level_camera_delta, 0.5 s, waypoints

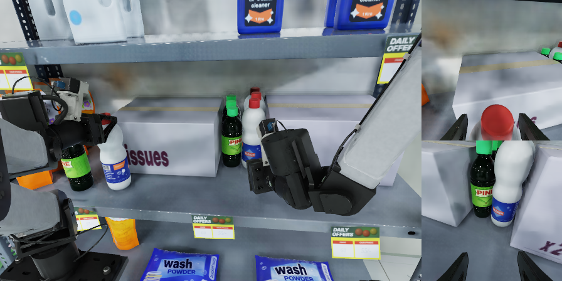R 109 307 495, -16 29 95, 98 -8 19, 56. L -280 207 573, 36 7 93, 93 -2 -36, 57. Camera 410, -2 43 90, 100 4 0

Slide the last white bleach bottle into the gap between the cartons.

R547456461495479506501 L503496503501502500443
